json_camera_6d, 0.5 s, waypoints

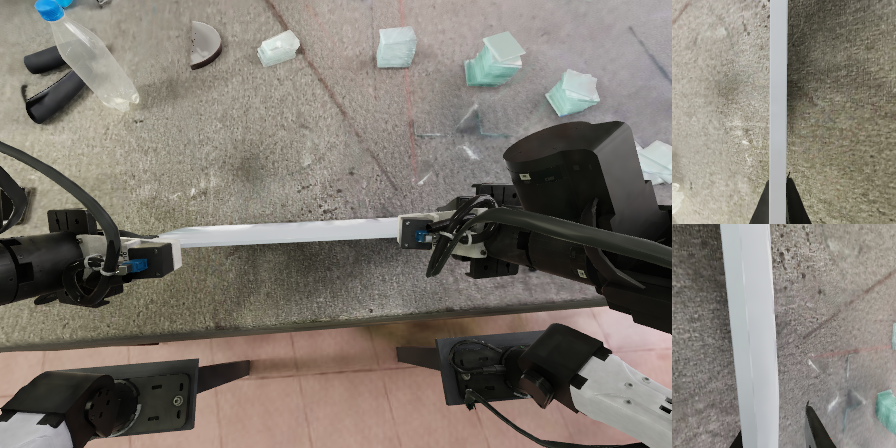R 146 -3 422, -34 -13 93, 1 -99 -14, 27. L -240 25 409, 36 -11 93, 4 99 10, 6. Camera 541, 3 -36 -93
{"right": {"position": [0.146, -0.003, 0.422], "rotation": [-0.940, 0.036, -0.338, 0.011, -0.991, -0.136], "gripper": 0.027}, "left": {"position": [-0.240, 0.025, 0.409], "rotation": [0.933, -0.001, -0.360, 0.041, 0.994, 0.103], "gripper": 0.006}}

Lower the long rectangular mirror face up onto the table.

{"right": {"position": [0.194, 0.002, 0.436], "rotation": [-0.885, 0.083, -0.458, -0.036, -0.993, -0.111], "gripper": 0.028}, "left": {"position": [-0.239, 0.023, 0.406], "rotation": [0.929, 0.001, -0.371, 0.043, 0.993, 0.112], "gripper": 0.000}}
